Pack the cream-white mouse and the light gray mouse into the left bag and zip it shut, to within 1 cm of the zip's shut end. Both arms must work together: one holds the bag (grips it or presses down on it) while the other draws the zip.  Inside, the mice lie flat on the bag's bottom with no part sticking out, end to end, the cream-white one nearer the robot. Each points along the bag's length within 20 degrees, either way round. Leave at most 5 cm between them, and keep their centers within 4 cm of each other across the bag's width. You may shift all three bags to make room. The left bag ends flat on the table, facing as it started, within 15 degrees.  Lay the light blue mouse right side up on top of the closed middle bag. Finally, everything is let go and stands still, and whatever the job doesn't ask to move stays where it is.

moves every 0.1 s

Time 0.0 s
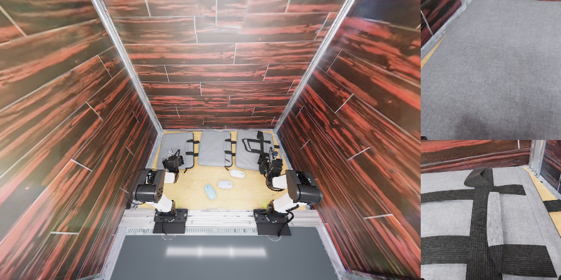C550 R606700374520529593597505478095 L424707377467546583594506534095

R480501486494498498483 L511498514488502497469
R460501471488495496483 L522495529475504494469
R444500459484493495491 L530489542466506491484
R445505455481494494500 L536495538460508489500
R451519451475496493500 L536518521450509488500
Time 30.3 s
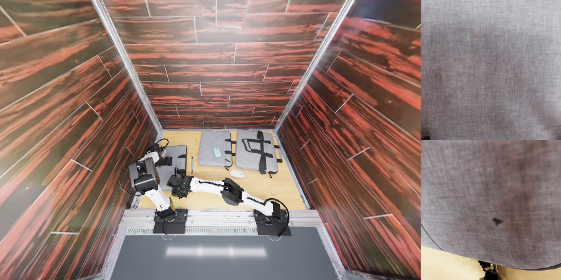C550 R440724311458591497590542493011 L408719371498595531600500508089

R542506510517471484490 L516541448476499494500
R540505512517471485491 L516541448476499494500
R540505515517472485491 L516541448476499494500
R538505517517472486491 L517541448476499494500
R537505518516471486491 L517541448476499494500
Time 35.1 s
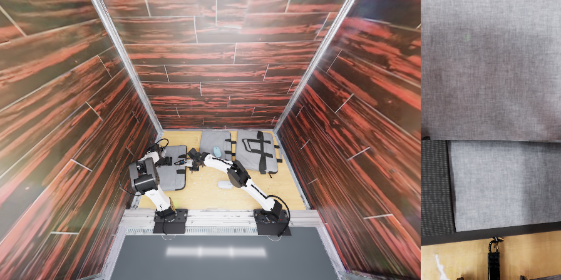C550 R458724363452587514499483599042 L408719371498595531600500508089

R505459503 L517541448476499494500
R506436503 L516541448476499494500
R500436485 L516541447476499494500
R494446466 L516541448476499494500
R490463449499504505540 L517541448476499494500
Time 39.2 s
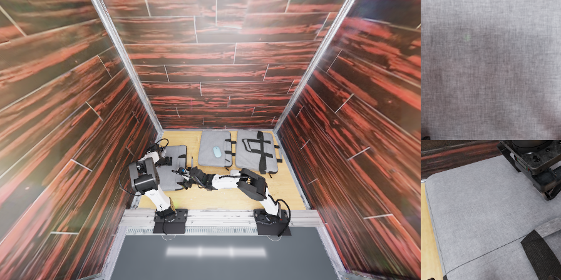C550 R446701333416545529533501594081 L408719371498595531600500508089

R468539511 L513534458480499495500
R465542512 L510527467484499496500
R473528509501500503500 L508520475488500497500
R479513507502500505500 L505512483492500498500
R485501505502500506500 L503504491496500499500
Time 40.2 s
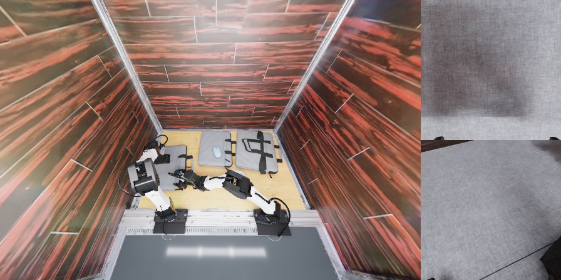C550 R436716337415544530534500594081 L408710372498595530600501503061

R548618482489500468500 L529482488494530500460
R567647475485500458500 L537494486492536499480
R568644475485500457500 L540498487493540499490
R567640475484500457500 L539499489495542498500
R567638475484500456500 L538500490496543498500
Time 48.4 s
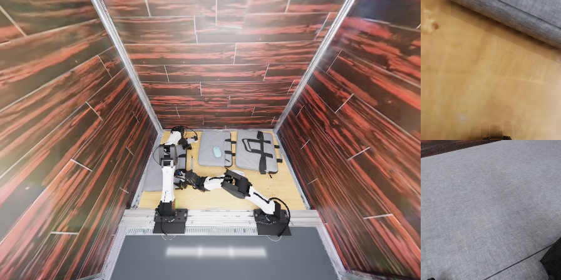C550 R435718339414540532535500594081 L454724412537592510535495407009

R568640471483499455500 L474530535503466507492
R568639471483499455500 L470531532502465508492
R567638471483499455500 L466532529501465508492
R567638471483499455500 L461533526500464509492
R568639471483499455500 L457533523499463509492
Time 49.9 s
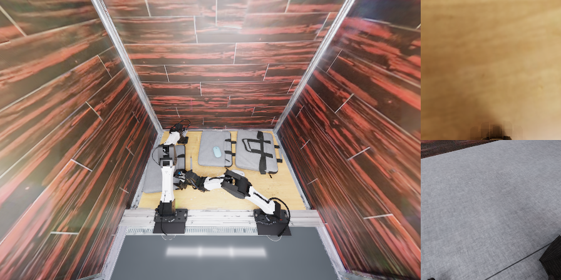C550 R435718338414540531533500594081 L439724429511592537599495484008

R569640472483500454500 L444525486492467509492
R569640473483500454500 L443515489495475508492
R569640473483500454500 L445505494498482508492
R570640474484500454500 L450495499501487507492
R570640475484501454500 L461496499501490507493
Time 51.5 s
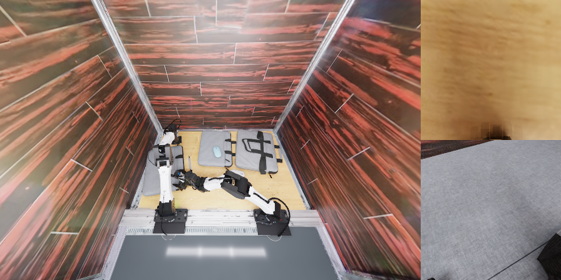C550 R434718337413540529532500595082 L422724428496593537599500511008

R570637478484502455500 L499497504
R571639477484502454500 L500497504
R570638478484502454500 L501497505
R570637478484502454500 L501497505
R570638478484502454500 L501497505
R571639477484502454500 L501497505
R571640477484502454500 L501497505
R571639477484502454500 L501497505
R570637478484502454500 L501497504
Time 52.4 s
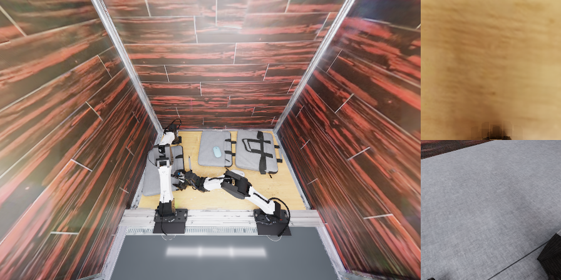C550 R434718337413540529532500595082 L421724428495593537599502510008

R570637478484502454500 L501497504
R570638477484502454500 L501497504
R571639477484502454500 L501497504
R571639477484502454500 L501497504
R570638478484502454500 L494518489495499499493
R570637478484502455500 L486540475488497498493
R570638478484502454500 L479528481492494499493
R570638477484502454500 L473517487495491499493
R570638478484502454500 L472507493499491499493
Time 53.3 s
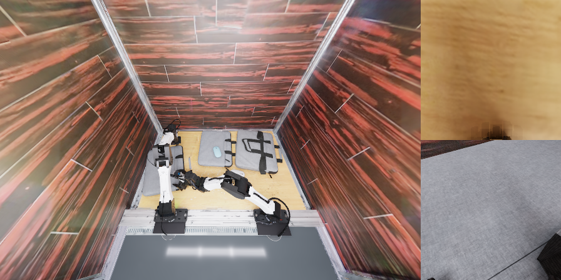C550 R434718337413540529532500595082 L419724427494593537599502511008

R571639477484502454500 L471497499502490500493
R571639477484501454500 L475497500502491500493
R571639477484501454500 L481497501502493500493
R570637477484501455500 L485498502502494500493
R570637477484501455500 L485498502502494500493
R570637477484501455500 L485498502502494500493
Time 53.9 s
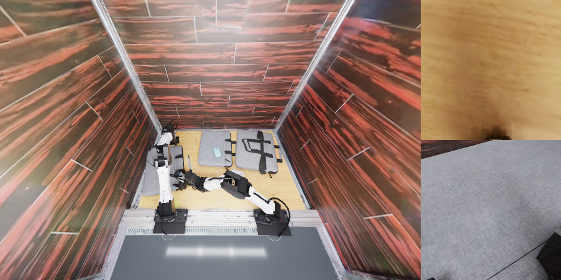C550 R434718337413540530532500595082 L416724426493593537599502515008

R570637477484501455500 L486498502502494500493
R570637477484501455500 L488498503502495500493
R570638477483501454500 L489498503502496500493
R570637477484501455500 L490498503502496500493
R556614481486501462500 L495499501501498500493
R543591485488501469500 L500500500500500500493
R532567489491501476500
R521546493493501482500
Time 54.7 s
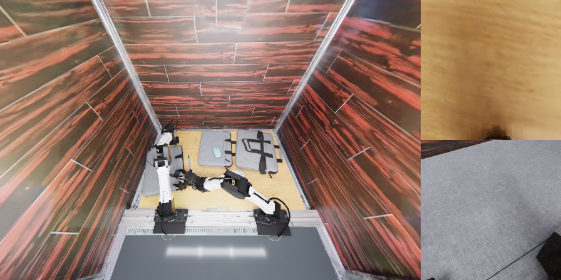C550 R434718337413540530532500595082 L415724426492593537599502516008

R512521496495501489500 L499498500500500500535
R503496499498501495500 L499496500500500500535
R506477498498501495500 L502490499499501499524
R509460497498501495500 L516487497498504496500
R521451496498500494500 L527467494498506494500
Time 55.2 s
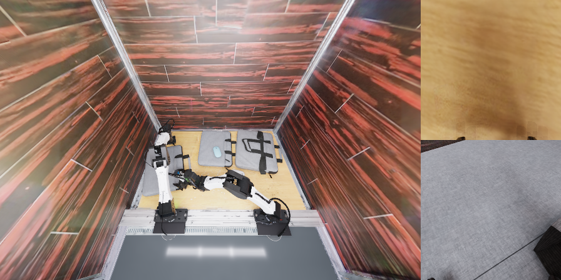C550 R437714337416546529533500594082 L406722427483591538597508522041

R530444496499499495500 L532451488497507493500
R548459496499498493500 L534439473497507492523
R561478496499497489500 L535432462498507492523
R571496497498495486500 L537443449496507492512
R572501496498494485500 L538461442493507491500
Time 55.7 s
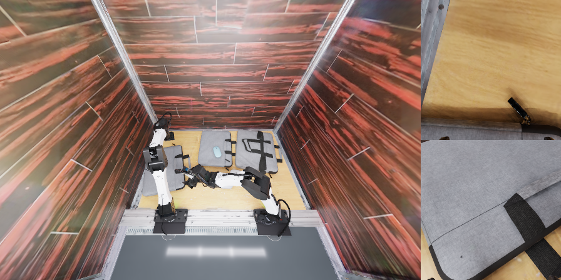C550 R458704335423557528533499594082 L408698418482589542597508523063

R570498492498492486500 L540488436489507490500
R568495490498491487500 L542505433486506489500
R568494489498490487500 L544516430484506488500
R569496488498490487500 L544517431485505488500
R571500488497489486500 L544517430486504487500
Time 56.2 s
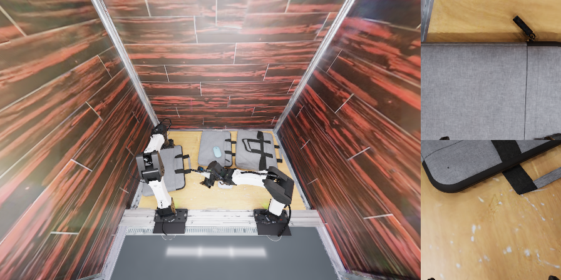C550 R487703334433571522528497596082 L412698393485594530597509522063

R573502487497489485500 L546516430487503487500
R573503486496488485500 L544513439488503487500
R574504483495488485500 L543512447489503488500
R574505482494488485500 L538510460491504488500
R575506481493487485500 L536510465491504488500
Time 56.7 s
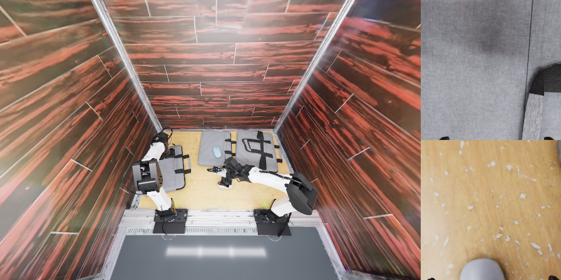C550 R516703333445582515521496598082 L417701374486597522597508523063

R567506480493487486500 L533507475492504488500
R559506479493487488500 L531505482493504489500
R543505478493488491500 L531505485493504489500
R532503479494489493500 L531505485493505489500
R518501482495491497500 L530505485493505489500
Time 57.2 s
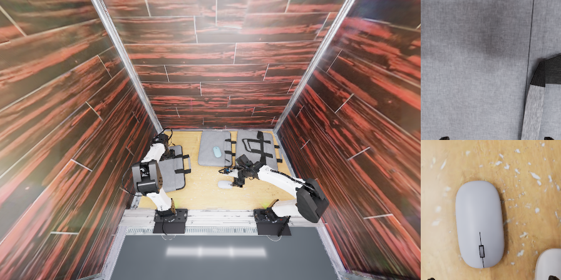C550 R535704331456590508514498599082 L418702372487597521597508524063

R509500485496493499500 L530505485493505489500
R504499487496495500500 L527505486494504490500
R502499489497496501500 L520504488495503491500
R501498490497497501500 L513502491497501493500
R501498491497498502500 L507501495498501496500
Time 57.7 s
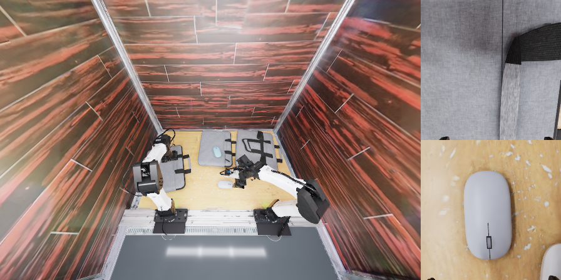C550 R536704329457590505510499600082 L424703369495599516598502520063

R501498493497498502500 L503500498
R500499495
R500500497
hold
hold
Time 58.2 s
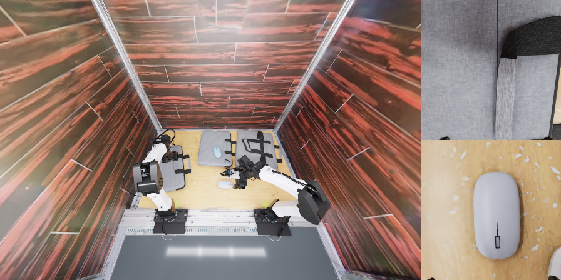C550 R536704327456590502508502600082 L425703368497599515598500520063

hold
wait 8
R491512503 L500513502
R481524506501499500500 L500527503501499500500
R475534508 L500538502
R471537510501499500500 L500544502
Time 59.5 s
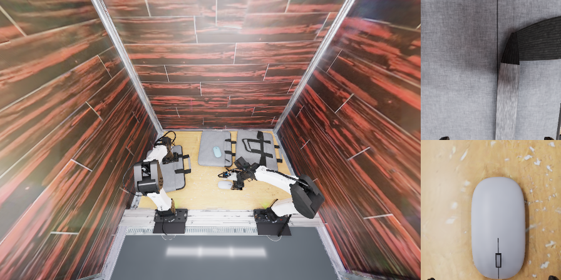C550 R532712326456590499506504600082 L425709368497599516598500520064

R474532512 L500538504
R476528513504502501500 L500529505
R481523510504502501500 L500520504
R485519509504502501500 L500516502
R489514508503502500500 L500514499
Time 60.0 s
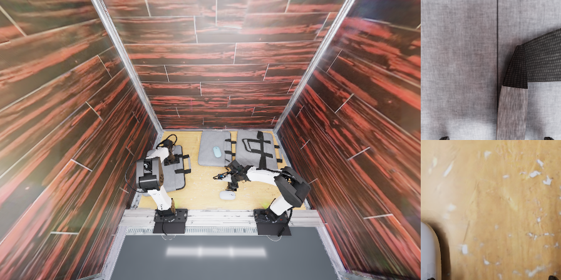C550 R526721328455589499505503600082 L425716370496598518598500520064

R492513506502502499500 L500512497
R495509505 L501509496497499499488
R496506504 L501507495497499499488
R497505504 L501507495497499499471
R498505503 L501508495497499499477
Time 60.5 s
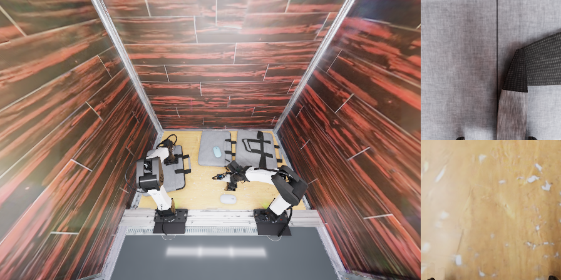C550 R524722329455589500505503600082 L425716370497598519598500520036

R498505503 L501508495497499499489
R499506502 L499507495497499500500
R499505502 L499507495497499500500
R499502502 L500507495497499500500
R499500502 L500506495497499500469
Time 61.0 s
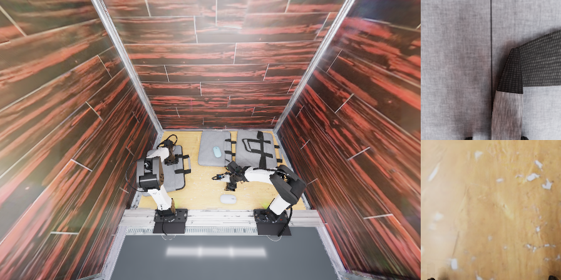C550 R524724329456590501506502600082 L426717370498598518598498519024

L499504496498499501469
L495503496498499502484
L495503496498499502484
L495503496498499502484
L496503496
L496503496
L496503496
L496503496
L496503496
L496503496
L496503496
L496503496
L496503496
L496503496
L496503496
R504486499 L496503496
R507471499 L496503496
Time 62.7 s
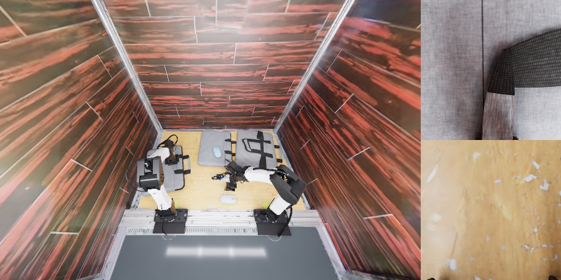C550 R524723330457590501507502600082 L427717370498598518598498519017

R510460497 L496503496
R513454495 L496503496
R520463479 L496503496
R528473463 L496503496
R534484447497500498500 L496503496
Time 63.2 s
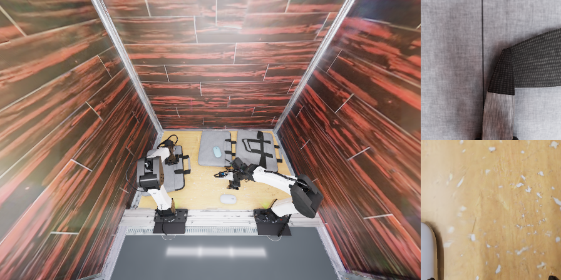C550 R527707325453588505506498600082 L427717370498598518598498519017

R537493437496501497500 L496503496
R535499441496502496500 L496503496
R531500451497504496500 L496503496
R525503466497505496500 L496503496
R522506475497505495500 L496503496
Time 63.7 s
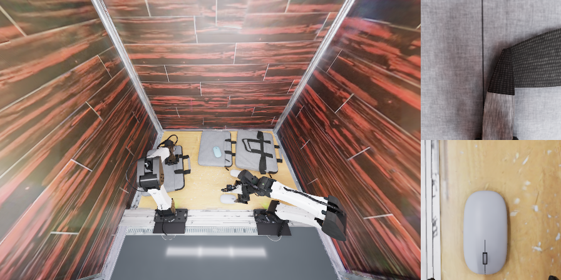C550 R536702305452588503504499600082 L427717370498598518598498519017

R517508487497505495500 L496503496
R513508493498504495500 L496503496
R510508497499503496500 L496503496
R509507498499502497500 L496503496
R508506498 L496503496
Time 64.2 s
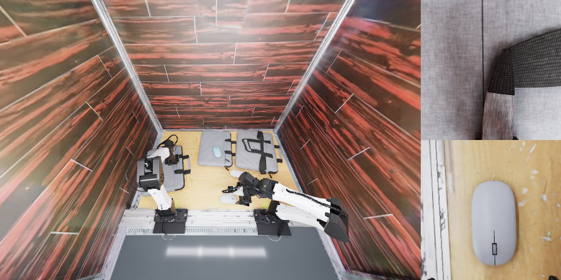C550 R537703303455589502506501600082 L427717370498598518598498519017

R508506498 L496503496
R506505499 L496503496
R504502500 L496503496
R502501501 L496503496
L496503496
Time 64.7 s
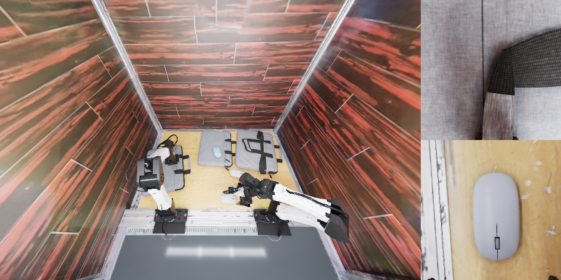C550 R539704303456590502507501600082 L427717370498598518598498519017

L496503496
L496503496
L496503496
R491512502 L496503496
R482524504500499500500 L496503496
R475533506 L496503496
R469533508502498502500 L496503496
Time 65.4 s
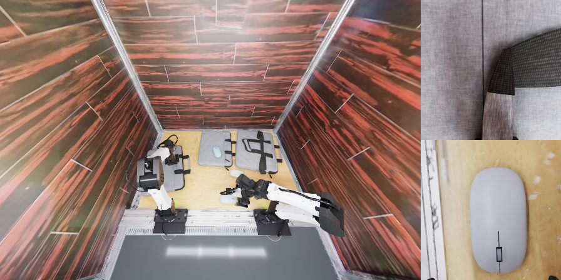C550 R537713302461592499507504600082 L427717370498598518598498519017

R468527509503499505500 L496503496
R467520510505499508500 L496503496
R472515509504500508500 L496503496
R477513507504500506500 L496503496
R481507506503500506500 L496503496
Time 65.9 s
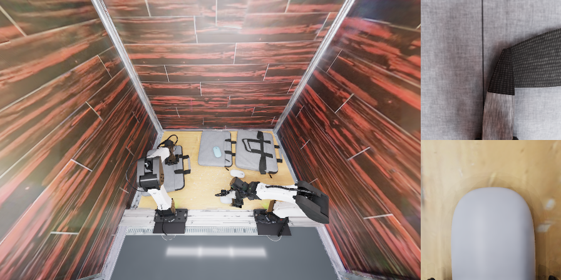C550 R531723304459591500506503600082 L427717370498598518598498519017

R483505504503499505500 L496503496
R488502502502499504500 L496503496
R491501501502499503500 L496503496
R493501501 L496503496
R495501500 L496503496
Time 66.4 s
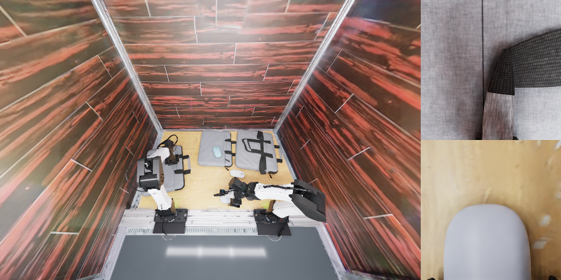C550 R528724305457590502506501600082 L427717370498598518598498519017

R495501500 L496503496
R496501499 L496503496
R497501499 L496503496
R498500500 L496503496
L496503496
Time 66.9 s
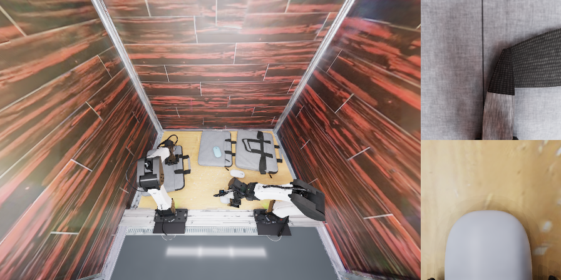C550 R527724305456590502505500600082 L427717370498598518598498519017

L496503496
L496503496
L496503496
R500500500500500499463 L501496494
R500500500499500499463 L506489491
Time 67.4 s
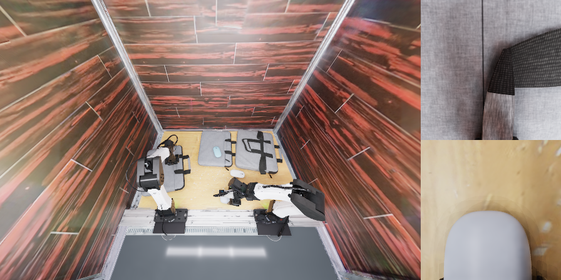C550 R527724305456590502505500600061 L427717370498598518598498519017

R500500500499500500481 L513481488
R500500500500500500490 L517473485
R500500500500500500490 L523465482
R500500500500500500490 L526459482
R500477500 L525456483
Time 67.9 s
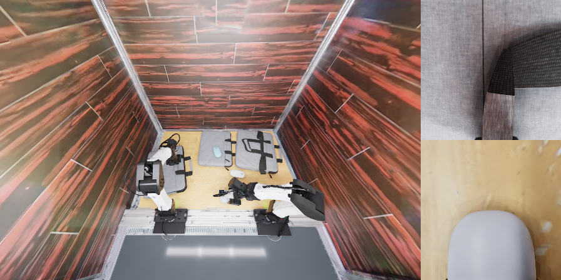C550 R527724305456590502506500600056 L431712366494599516598503520017

R500454500 L523454485501500497490
R492443508499505501490 L519452487501500496490
R483443517498509503490 L516451488501500496490
R475467529493517501490 L512451489501500496490
R470487538490524501490 L510452489501500496490
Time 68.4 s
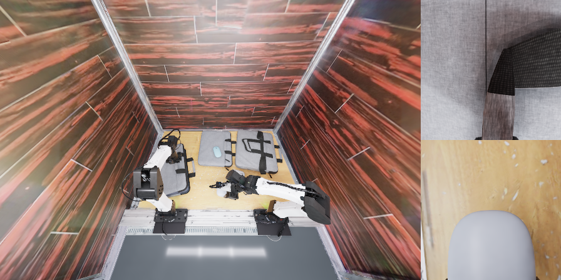C550 R520707312454589505515503599056 L435698362493599515598503521017

R462496546488529503490 L507455489501501497490
R455494550489531507490 L505458489501501497490
R447486555492532511490 L504462490501502496490
R443483558493532514490 L503465490502502496490
R443483558493532514490 L504472491502502496490
